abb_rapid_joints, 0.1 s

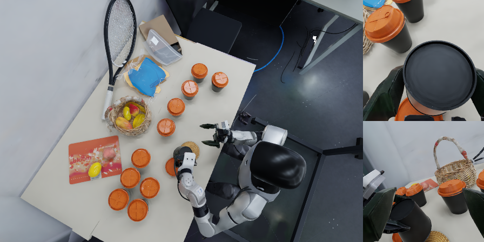R joints 11 -16 26 -40 29 -7 -4, 250 -55 166, 91 34 23, 41 -81 -42, 81. L joints -41 55 -19 -28 -27 49 -43, 293 45 103, 37 -72 -59, -93 -30 -22, 64. Camera 277 126 955, 11 -24 -96, -91 -41 0
T_ROB_R: MoveAbsJ [11.4,-15.6,25.5,-40.2,29.5,-6.5,-4.1], vmax, fine, tool0;
T_ROB_R: g_MoveTo 81.0;
T_ROB_L: MoveAbsJ [-41.1,54.7,-18.8,-27.9,-26.6,48.6,-43.0], vmax, fine, tool0;
T_ROB_L: g_MoveTo 64.0;

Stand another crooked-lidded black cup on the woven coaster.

T_ROB_R: g_MoveTo 81.6;
T_ROB_L: MoveAbsJ [-40.2,57.1,-20.3,-27.5,-21.0,36.2,-45.9], vmax, fine, tool0;
T_ROB_L: g_MoveTo 57.0;
